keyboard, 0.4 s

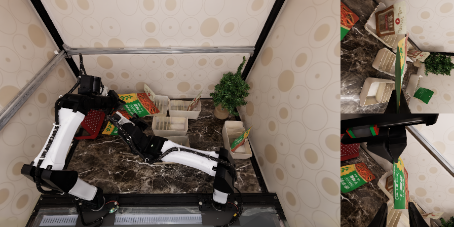R -171 547 419, -30 20 93, 69 -63 36, 31. L -233 537 500, 45 67 58, 64 -70 31, 2. Camera 889, 0 78 63, 100 0 0

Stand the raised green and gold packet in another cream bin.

R> a5 f5 w19 x19 L> a1 f1 s1 x2
